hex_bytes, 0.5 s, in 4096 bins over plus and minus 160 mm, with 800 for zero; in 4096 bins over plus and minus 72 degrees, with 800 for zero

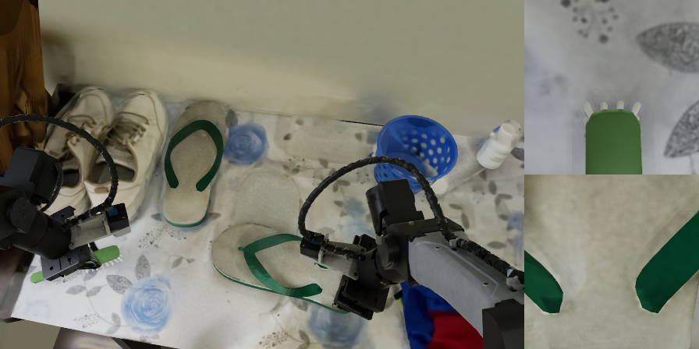R 135 783 267, -31 94 11, 36 1 93, 73. L -280 776 311, 32 94 9, 33 -2 -94, 25. Camera 799, 0 85 52, 100 0 0

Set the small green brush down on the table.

84D7F46B07F280180CA798868696FA7FC7FD7FAFFF
